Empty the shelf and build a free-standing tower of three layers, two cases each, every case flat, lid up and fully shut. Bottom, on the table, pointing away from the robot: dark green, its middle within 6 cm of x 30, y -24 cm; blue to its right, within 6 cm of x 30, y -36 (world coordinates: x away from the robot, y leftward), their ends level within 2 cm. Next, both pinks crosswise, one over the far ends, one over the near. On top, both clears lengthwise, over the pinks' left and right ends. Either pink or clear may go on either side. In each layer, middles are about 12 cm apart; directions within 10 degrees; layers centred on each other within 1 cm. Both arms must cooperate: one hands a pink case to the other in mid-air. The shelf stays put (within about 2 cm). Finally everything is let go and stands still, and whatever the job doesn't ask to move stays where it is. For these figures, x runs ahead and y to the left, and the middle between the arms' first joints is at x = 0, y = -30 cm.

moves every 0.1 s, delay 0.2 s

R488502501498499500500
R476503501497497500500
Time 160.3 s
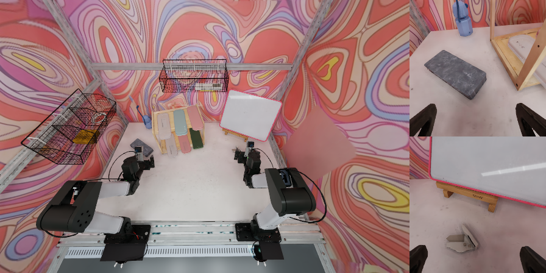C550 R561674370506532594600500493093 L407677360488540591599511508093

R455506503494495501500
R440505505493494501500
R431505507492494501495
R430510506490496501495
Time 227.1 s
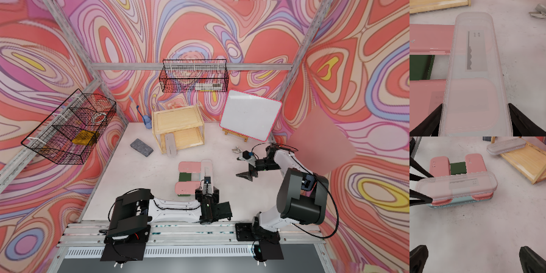C550 R542664333417553516520501598092 L503681313501560580600499499069

L490502499502499504490
L490502499502499504490
L490502499502499504490
L490501499502499504490
L491501499502499504490
L492500499502499503490
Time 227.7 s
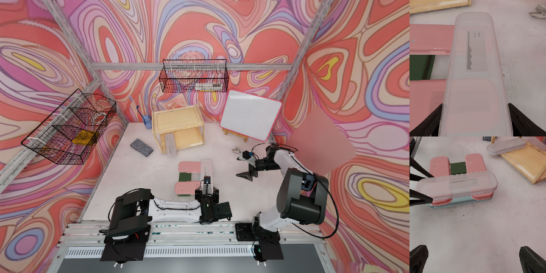C550 R542664333417553516520501598092 L502681313500560580600500500069

L493500499501499503490
L492501499501499504490
L493501499501499504490
L493501499501499504490
L493501499501499503490
L493501499501499503490
L493501499501499503490
L493501499501499504490
L493501499501499504490
L493501499501499504490
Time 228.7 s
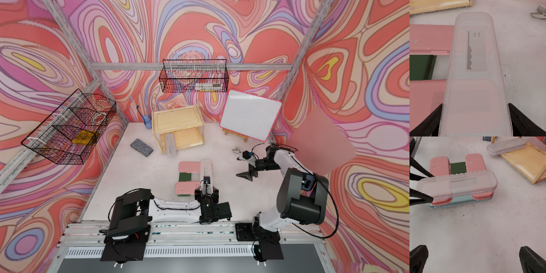C550 R542664333417553516520501598092 L502681313500560580600500500069

L493500499501499503490
L494500499501500503490
L495500499501500503490
L495500500501500503490
L495500500501500503490
L495501500501500503490
L495501499501500503490
L495501499501500503490
L495501499
L495501500
L495501500
L495501500
L495501499
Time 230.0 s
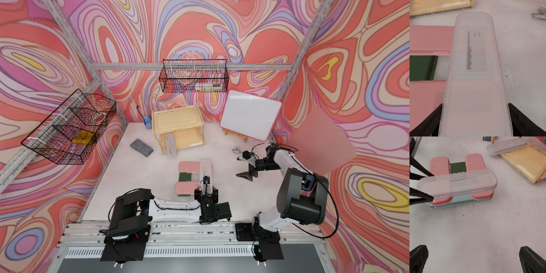C550 R542664333417553516520501598092 L501681313499559581600501501069

L495501499
L495501499
L496501499500500502525
L496501500500500502525
L496501499500500502522
L497502499
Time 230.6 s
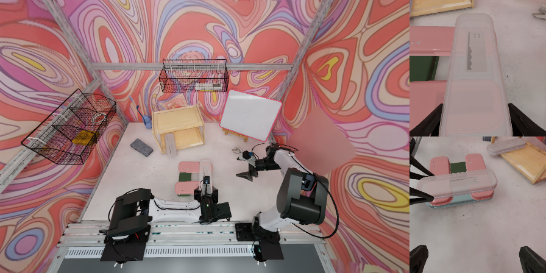C550 R542664333417553516520501598092 L501681313499559581600501501081

L497502499
L497502499
L497502499
L497502499
L497489494
L497476489
L498454483
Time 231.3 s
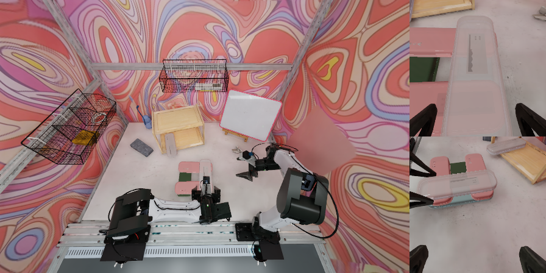C550 R542664333417553516520501598092 L500681313498558581600502501092

L500434479
L480443504499497497500
L457463531498493498500
L439491555497491501500
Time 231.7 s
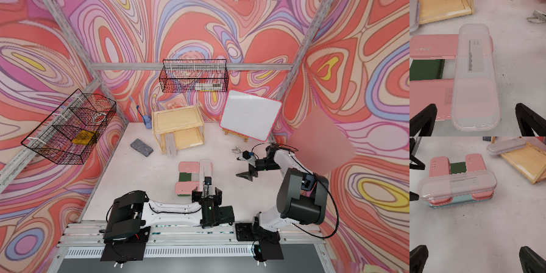C550 R542664333417553516520501598092 L502671309499559581600503499092

L439508565496492501500
L450514563496495498500
L460512561496498495500
L464510562496499492500
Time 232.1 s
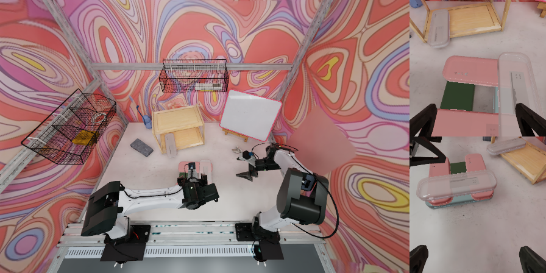C550 R542664333417553516520501598092 L480667326485559580599506514092

L465509563497499491500
L466510560497499491500
L467510556497498491500
L477510542498499492500
